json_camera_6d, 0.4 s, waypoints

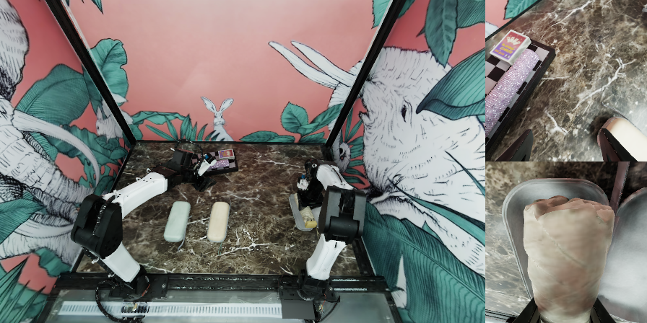R 274 204 906, -10 74 66, 99 -1 17, 40. L -148 71 906, 54 11 84, 63 61 -48, 65. Camera 889, 1 -63 -77
{"right": {"position": [0.274, 0.204, 0.906], "rotation": [-0.132, -0.671, 0.730, 0.986, -0.014, 0.165], "gripper": 0.040}, "left": {"position": [-0.148, 0.071, 0.906], "rotation": [0.559, -0.788, -0.258, 0.631, 0.606, -0.485], "gripper": 0.065}}

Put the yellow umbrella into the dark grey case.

{"right": {"position": [0.269, 0.207, 0.919], "rotation": [-0.127, -0.662, 0.738, 0.988, -0.016, 0.156], "gripper": 0.025}, "left": {"position": [-0.147, 0.071, 0.906], "rotation": [0.560, -0.787, -0.258, 0.630, 0.607, -0.485], "gripper": 0.066}}
